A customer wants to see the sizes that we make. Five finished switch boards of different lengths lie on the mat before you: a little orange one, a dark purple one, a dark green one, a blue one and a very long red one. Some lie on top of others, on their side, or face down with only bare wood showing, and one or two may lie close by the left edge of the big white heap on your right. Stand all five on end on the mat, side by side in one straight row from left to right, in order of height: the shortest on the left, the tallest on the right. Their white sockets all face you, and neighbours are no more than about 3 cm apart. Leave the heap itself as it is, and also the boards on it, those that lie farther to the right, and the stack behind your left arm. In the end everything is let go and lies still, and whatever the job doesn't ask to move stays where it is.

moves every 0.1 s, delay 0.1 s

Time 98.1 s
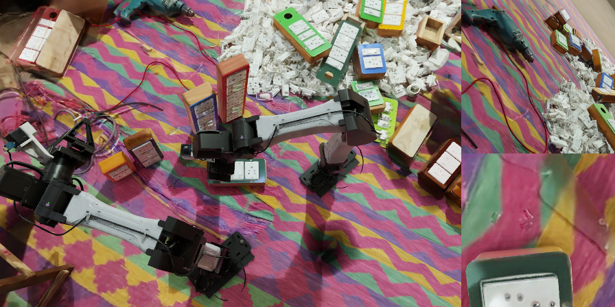C573 R485738322468595506506495600089 L408682327511523597573433508093

R498507496496494494500
R498508497497494494500
R498507496497494495500
R498506496497494495500
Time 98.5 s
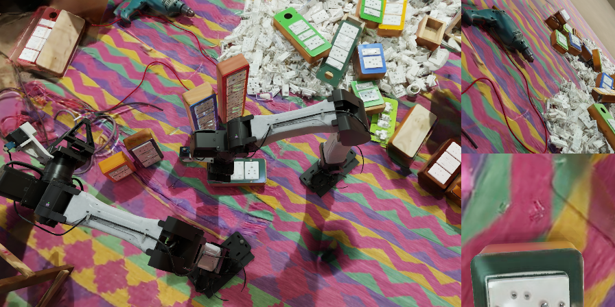C573 R485741321473596503503498600089 L408682327511523597573433508093

R499505497497495496500
R498503498498495497500
R498500498499496498500
R498499498499496499500
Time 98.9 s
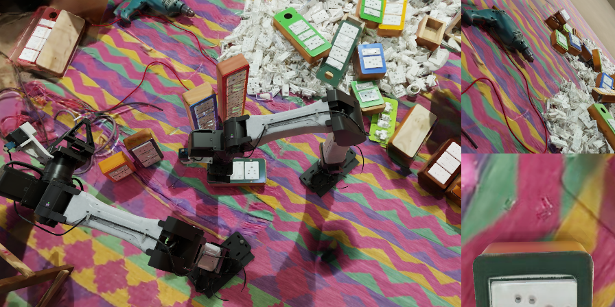C573 R486743321476597500501500600089 L408682327511523597573433508093

R497498498500497499500
R497498499
R497498499
R498499499
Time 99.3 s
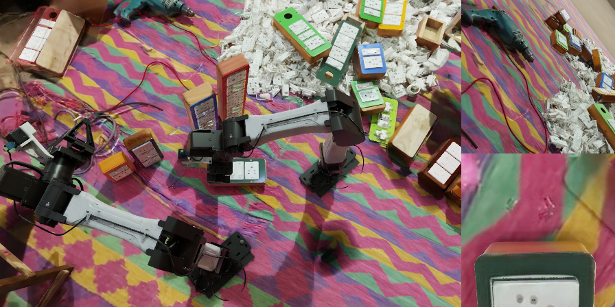C573 R485743321476597499500501600089 L408682327511523597573433508093

hold
hold
hold
hold
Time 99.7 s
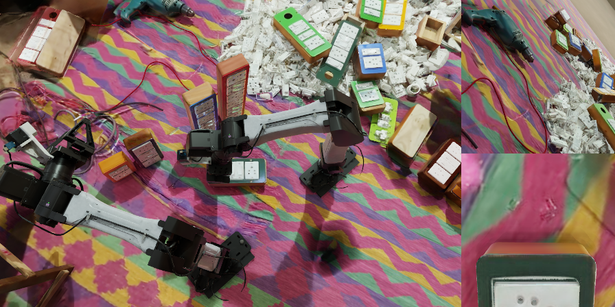C573 R485743321477597499498500600089 L408682327511523597573433508093

hold
R501513500500500496506
R502526500500501492506
R503535500500501489500
R503534500500501490500
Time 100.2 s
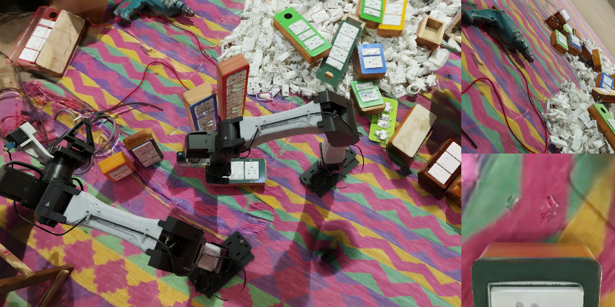C573 R486749321484599499498500600094 L408682327511523597573433508093

R501521500500501494500
R500516500500501496500
R499514500500501496500
R498516500501501496500
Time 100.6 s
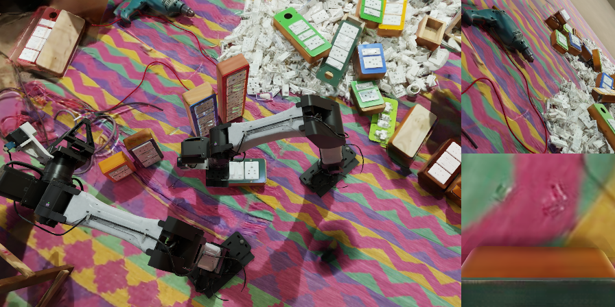C573 R486756321491600500498500600094 L408682327511523597573433508093

R499512500501501497500
R500510501500501498500
R499508500500501498500
R499509500
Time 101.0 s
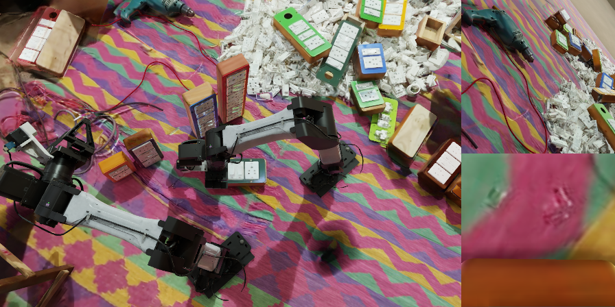C573 R486759320495600500498500600094 L408682327511523597573433508093

R499511500501501497500
R500510500
R499510500501501498500
R500507501
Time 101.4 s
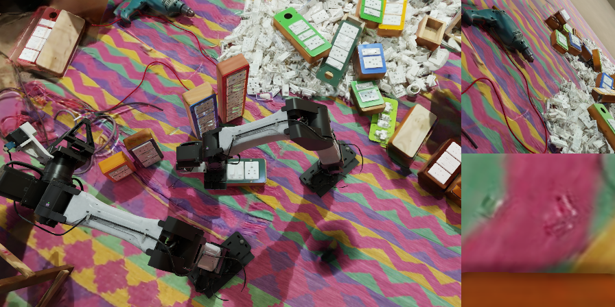C573 R486762320498600500498500600094 L408682327511523597573433508093

R499504501
R499502501
hold
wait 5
R499501500500500500460
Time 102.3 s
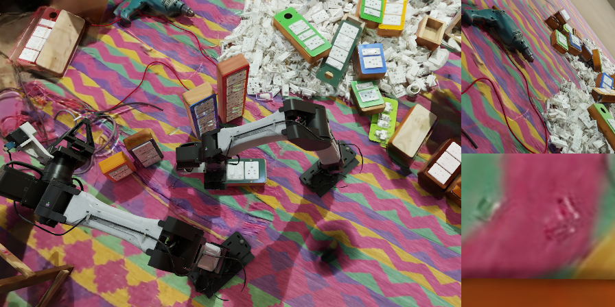C573 R486763320499600500498500600089 L408682327511523597573433508093

R500501500500500500460
R500501500500500499460
R500501500500500500460
R500501500500500499460
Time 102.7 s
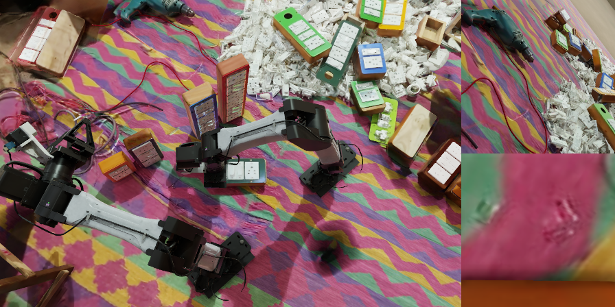C573 R486763321498600500498500600083 L408682327511523597573433508093

R505493501500501498490
R509485501501501496490
R506470503502502498490
R503457504504503501490
R497448506507505508490
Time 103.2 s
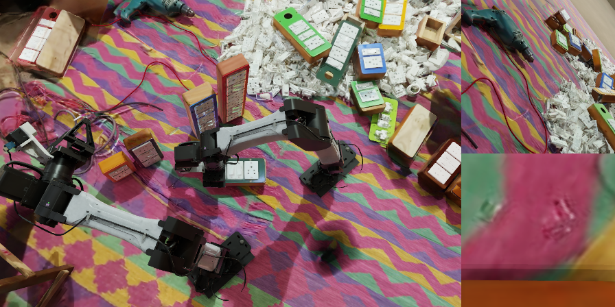C573 R484758321498600501500499600083 L408682327511523597573433508093

R493443509510506514490
R491439511511507520490
R487438509512507524490
R484442507513507526490
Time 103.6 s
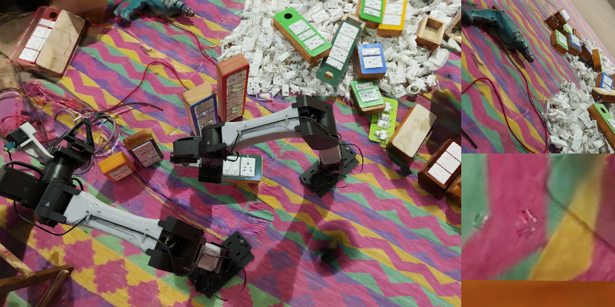C573 R481747323486599509507491599083 L408682327511523597573433508093

R483447508513508527490
R483452509513509527490
R484454510514510527490
R484454511514510528490
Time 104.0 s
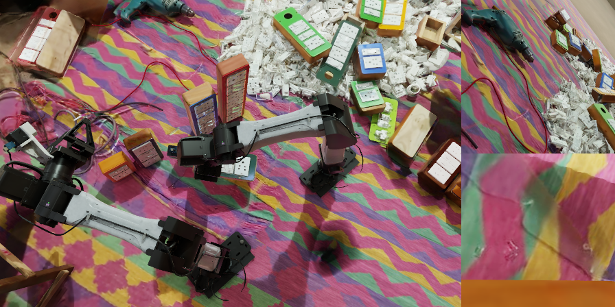C573 R476736325465591524517481597083 L408682327511523597573433508093

R483452510514510530490
R484451511513511531490
R483448511513511533490
R483447511513512534490
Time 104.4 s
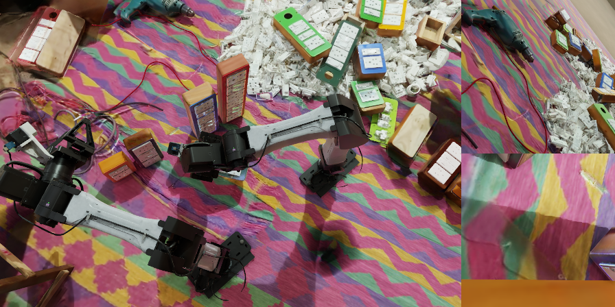C573 R473730326452580535526475593083 L408682327511523597573433508093

R484445510513512534490
R484444510512513535490
R486443510512513535490
R488443510511514536490
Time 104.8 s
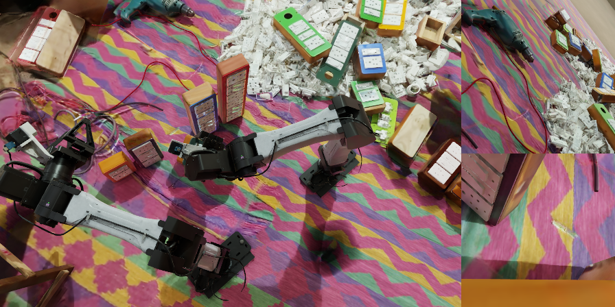C573 R468724327439563548539471588083 L408682327511523597573433508093

R490442510510515536490
R492442509509516537490
R494442508509517537490
R496448507508517535490
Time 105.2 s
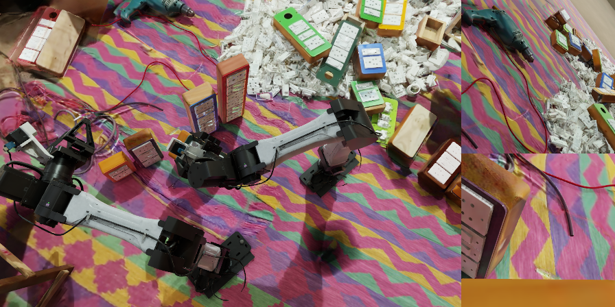C573 R464717328432543559553473580083 L408682327511523597573433508093

R498456506508517533490
R499467505507518530490
R500478504507518527490
R502487505506519525490
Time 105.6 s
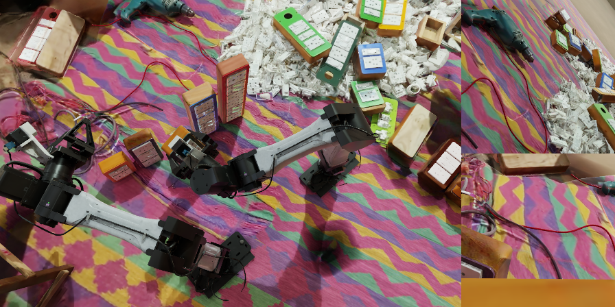C573 R461712328432522570568482571083 L408682327511523597573433508093

R504491506504519525490
R506494509502518521490
R508493510501515518490
R509492511500512515490
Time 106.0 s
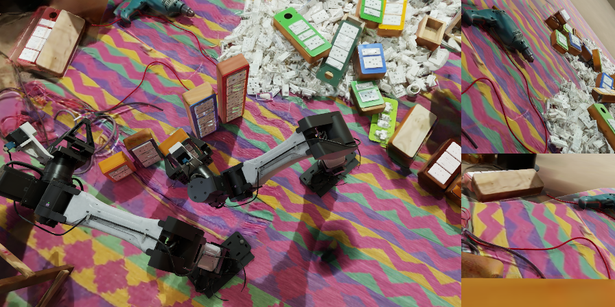C573 R459716330440510579579488561083 L408682327511523597573433508093

R510492511500510513490
R509494510499509510490
R508495508500507508490
R508496509500507507490
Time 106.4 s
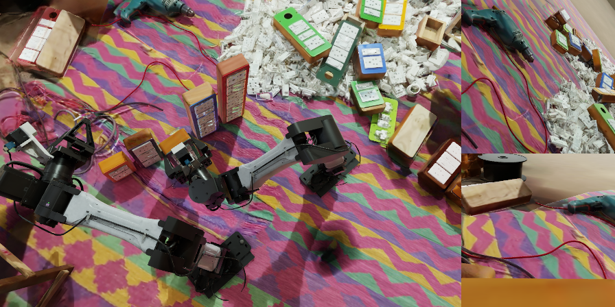C573 R460718331444506582582493557083 L408682327511523597573433508093

R508497509500507507490
R508498510500507507490
R508496510499506506490
R508493509499505505490
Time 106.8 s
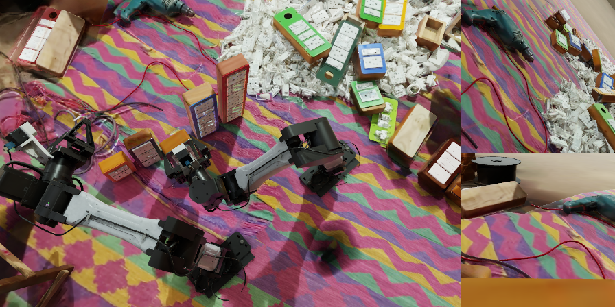C573 R459720331446504584584495554083 L408682327511523597573433508093

R509491507499504505490
R508491506499504505490
R508491506499504504490
R508491506499503504490
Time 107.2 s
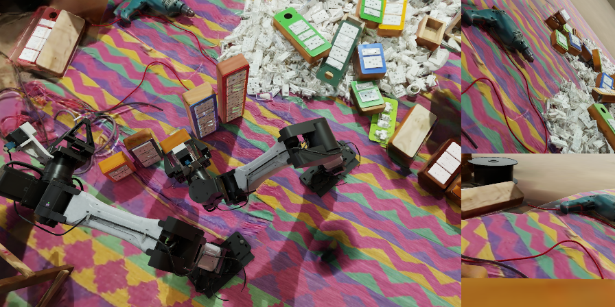C573 R460719332447503585585495553083 L408682327511523597573433508093

R507491505499503504490
R506491505499502504490
R504490503499501504490
R502491501499500503490
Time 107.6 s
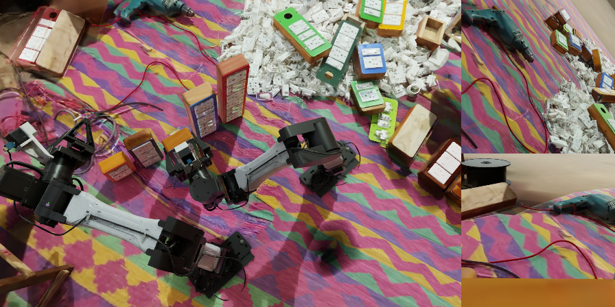C573 R461720333449503586586497551083 L408682327511523597573433508093

R501491500
R500493500
R500496499
hold
